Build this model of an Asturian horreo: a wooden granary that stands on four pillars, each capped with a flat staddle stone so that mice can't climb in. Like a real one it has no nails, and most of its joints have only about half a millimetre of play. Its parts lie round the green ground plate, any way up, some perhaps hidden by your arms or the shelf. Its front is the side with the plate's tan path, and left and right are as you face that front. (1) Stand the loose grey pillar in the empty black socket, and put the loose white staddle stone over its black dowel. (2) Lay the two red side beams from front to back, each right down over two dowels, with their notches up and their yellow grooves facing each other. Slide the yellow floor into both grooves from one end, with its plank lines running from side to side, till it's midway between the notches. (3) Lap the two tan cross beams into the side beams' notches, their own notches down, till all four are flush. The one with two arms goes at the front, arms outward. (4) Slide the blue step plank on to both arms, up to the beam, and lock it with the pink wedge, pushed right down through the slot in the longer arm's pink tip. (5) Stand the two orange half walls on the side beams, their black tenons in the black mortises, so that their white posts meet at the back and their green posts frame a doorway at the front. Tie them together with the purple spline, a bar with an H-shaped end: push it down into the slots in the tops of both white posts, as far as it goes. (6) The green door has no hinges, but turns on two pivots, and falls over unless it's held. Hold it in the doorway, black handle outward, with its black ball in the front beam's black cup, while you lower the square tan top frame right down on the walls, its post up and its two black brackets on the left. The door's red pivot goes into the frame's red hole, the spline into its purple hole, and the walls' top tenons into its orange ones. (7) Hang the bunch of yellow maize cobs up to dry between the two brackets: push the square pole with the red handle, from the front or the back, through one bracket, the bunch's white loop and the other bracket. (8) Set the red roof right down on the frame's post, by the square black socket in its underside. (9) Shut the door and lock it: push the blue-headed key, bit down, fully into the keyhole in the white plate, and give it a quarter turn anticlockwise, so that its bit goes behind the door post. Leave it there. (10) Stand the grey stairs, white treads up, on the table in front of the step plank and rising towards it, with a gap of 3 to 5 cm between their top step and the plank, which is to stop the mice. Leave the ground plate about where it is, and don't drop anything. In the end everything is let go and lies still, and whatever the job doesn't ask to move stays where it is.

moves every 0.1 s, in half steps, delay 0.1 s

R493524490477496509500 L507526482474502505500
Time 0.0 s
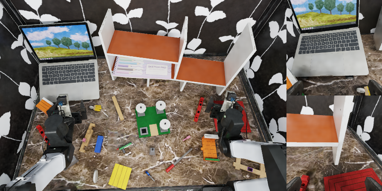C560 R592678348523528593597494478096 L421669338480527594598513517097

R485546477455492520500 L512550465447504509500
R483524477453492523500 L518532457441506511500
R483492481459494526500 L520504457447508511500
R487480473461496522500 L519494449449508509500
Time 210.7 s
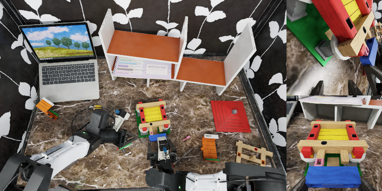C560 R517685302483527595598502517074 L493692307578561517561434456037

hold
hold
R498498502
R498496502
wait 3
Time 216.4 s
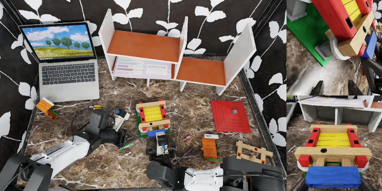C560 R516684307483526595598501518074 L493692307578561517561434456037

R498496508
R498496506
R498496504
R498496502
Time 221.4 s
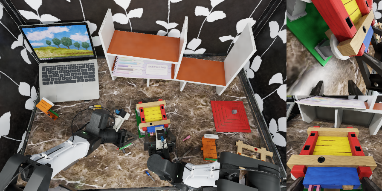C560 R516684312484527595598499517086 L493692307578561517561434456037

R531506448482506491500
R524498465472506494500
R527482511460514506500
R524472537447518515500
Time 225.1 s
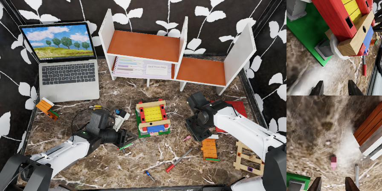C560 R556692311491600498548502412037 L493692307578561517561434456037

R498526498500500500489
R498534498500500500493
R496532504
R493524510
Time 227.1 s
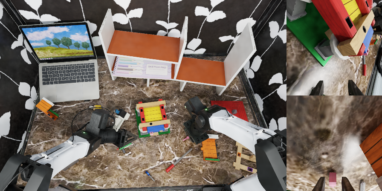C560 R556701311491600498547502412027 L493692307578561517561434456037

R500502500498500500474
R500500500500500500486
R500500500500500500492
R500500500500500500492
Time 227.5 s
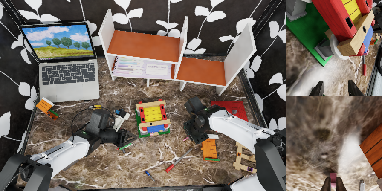C560 R556701311491600497547502412009 L493692307578561517561434456037

R500500500500500500492
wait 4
R510472495498498494492
R519444487495496490492
R511408519523476483492
R499378558553458479492
R480362581580442474492
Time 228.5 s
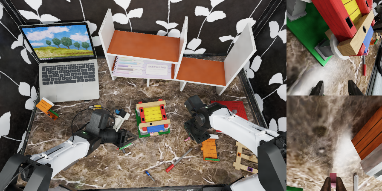C560 R555694312496600502554504416009 L493692307578561517561434456037

R471360591592436469492
R461360584596438465492
R453352584600440465492
R440340577606446466492
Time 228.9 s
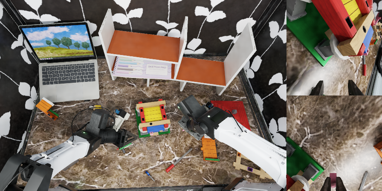C560 R547677319500591541580524446009 L493692307578561517561434456037

R432330568610452468492
R417338546610460468492
R409348525610468470492
R400386497600476473492
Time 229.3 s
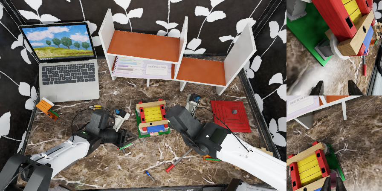C560 R532659322493563578595527487009 L493692307578561517561434456037

R399416477591482479492
R410468459573486480492
R421512446559490481492
R447534451541494486492
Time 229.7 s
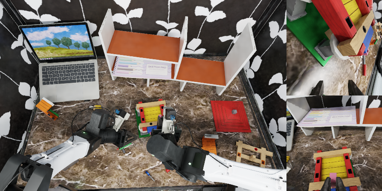C560 R514661313484535592599510514009 L493692307578561517561434456037

R464540460530496494492
R487532483518500499492
R500532496510502501492
R504508504508504504492
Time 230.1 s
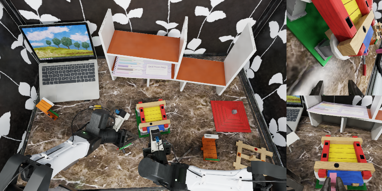C560 R510674306481531593598498520009 L493692307578561517561434456037

R502490506508506506492
R500478508508506508492
R502478506508506506492
R502478506508504506492
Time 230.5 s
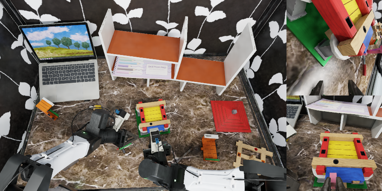C560 R511675306482530594598498520009 L493692307578561517561434456037

R502478506508504506492
R502482506506504506492
R502488504504504504492
R502492502
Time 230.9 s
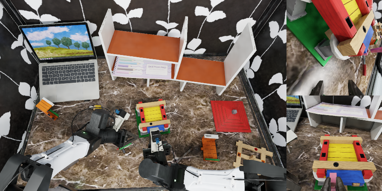C560 R511673307482527595598500518009 L493692307578561517561434456037

R502494502
hold
hold
hold
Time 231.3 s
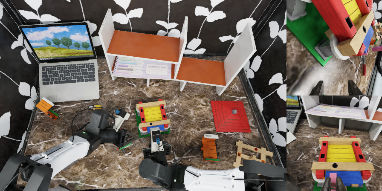C560 R511673307483527595598500518009 L493692307578561517561434456037

R498502500
R498506500502500502492
R500508504
R502512506
R504516506
R502516502
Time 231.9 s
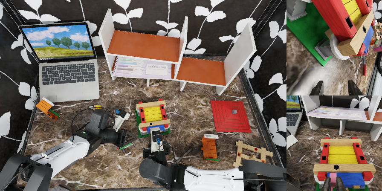C560 R510672307482525595598502518009 L493692307578561517561434456037

R502514502
R504514502
R504516502
R504514500
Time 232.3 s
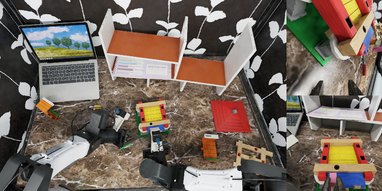C560 R510673307482525595598502518009 L493692307578561517561434456037

R502510500
R500504500
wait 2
R500504502
R500506502
R498506502
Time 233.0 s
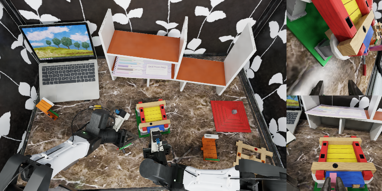C560 R511674308483525595598501517009 L493692307578561517561434456037

R496504500
R496500498
R496498498
R496498498
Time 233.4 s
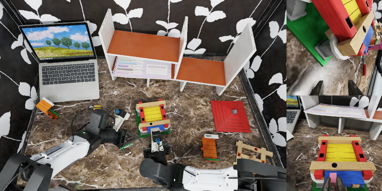C560 R511675308483526595598500517009 L493692307578561517561434456037

R496498498
hold
hold
hold
hold
R498498500
hold
hold
hold
hold
R498500500
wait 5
R498502500
R498504500
hold
hold
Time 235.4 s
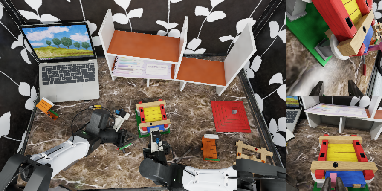C560 R511675308483526595598500518009 L493692307578561517561434456037

hold
hold
hold
R500502500
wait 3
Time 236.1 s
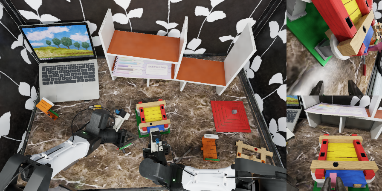C560 R510676308483526595598500518009 L493692307578561517561434456037

hold
R500502500
R500506498
R500506498
R500504498
R502504498
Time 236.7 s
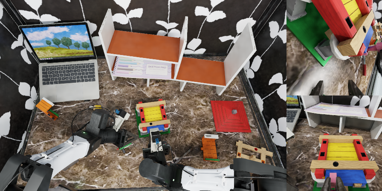C560 R510676308483526595598500518009 L493692307578561517561434456037

R500504498
R500504498
hold
hold
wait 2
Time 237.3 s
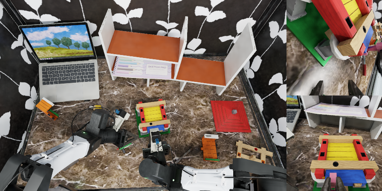C560 R510676308483525595599501517009 L493692307578561517561434456037

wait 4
R502508498
R502514498
R502514498
R500514498
R500512498
R500508498
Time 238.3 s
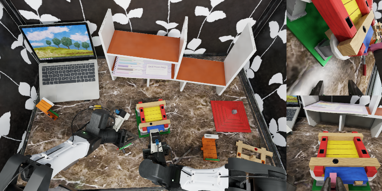C560 R510679308483526595598500517009 L493692307578561517561434456037

R502508498
R502504500
hold
hold
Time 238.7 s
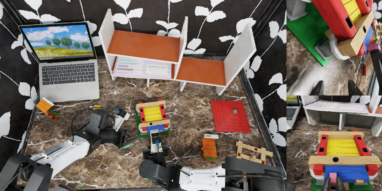C560 R510680307483526595598501517009 L493692307578561517561434456037

hold
hold
R502502500500500500515
R500500500500500500515
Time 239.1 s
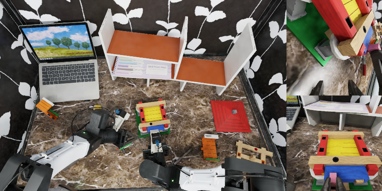C560 R511680307483525595598501517010 L493692307578561517561434456037

R500500500500500500513
hold
hold
hold
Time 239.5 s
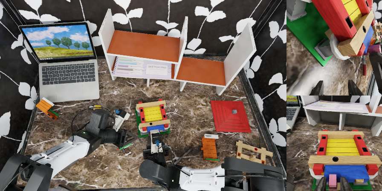C560 R511680307483526595598501517023 L493692307578561517561434456037

R506500492500502498500
R513502485498504496500
R519502473498504494500
R524496465500506494500
R520490457499502490500
R517484451497496486500
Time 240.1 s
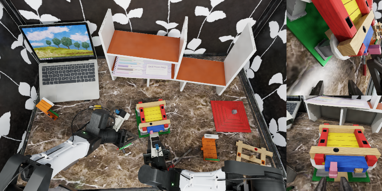C560 R511682302482529594598498519023 L493692307578561517561434456037

R508472472485480475540
R500460496478468469540
R505448518472462466540
R512446529472458466531
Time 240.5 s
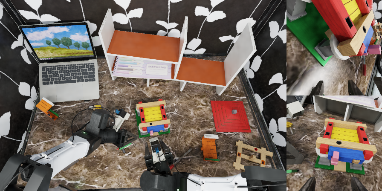C560 R513678299475539589595490531067 L493692307578561517561434456037

R530454530472458466519
R543460526472458466508
R561470523470464470500
R571474520469470474500
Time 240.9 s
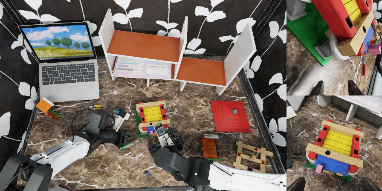C560 R521671307470555578588485545085 L493692307578561517561434456037

R581486514469480480500
R586494509469488484500
R586504503467496488500
R586506499466502492500
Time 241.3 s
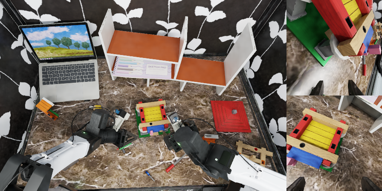C560 R536671312474568568586485548085 L493692307578561517561434456037

R585510493466510496500
R585510489466516498500
R583514482464522500500
R585514481464526502500
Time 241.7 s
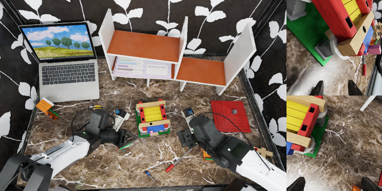C560 R551676312484581557591491540085 L493692307578561517561434456037

R583516476464530504500
R582516472464536506500
R572514470466536506500
R564512469468538506500
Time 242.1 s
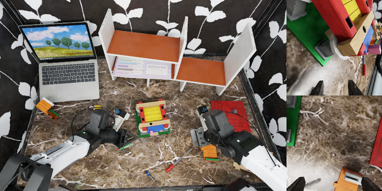C560 R565680310493590543597497522085 L493692307578561517561434456037

R554512471470536506500
R550510471474534507500
R541506480480530505500
R535504488486528505500
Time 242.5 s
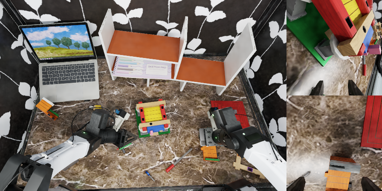C560 R574684307499595531600500504085 L493692307578561517561434456037

R520510499492520506500
R514512509496514504500
R505516510500506504500
R503520510
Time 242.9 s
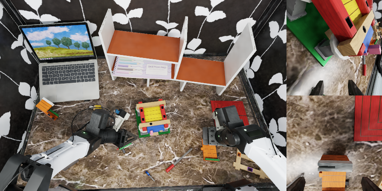C560 R577687307501596527600500496085 L493692307578561517561434456037

R504522504
R502520504500502502500
R502518500498502502500
R502516496496502500500
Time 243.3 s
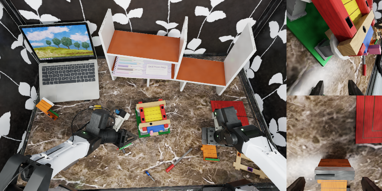C560 R577691308500596526600501495085 L493692307578561517561434456037

R502510494
R504504494
R504500496
R502500496
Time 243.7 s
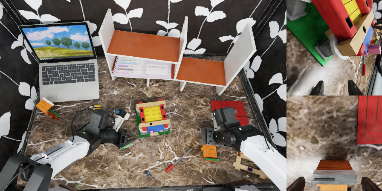C560 R577692308501597525600501495085 L493692307578561517561434456037

R502500496
R504500494
R504500494
R502500494
R502500496
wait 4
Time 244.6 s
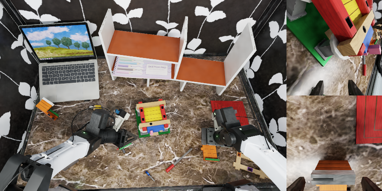C560 R578692307501597525600501494085 L493692307578561517561434456037

hold
hold
hold
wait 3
R500512504500500500490
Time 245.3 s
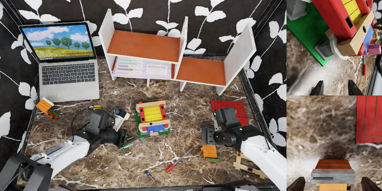C560 R578692307501597525600501494085 L493692307578561517561434456037

R500524508500498500490
R499530510502498502494
R499530516
R497524518
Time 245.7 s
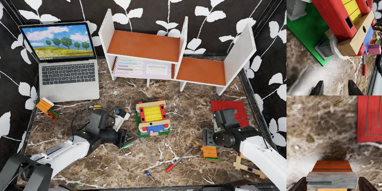C560 R578696306501597523600501493077 L493692307578561517561434456037

R495518520
R497518520
R497518518
R497522516
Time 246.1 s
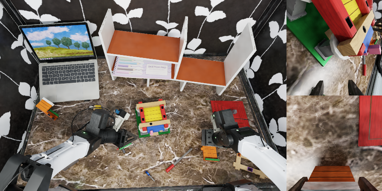C560 R578698308500597524600502493077 L493692307578561517561434456037

R497518514
R497512512
R497506512
R497504510
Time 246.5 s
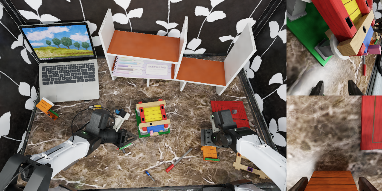C560 R578700309500597525600502493077 L493692307578561517561434456037

R500506508
R500506506
R500504506
R498502504
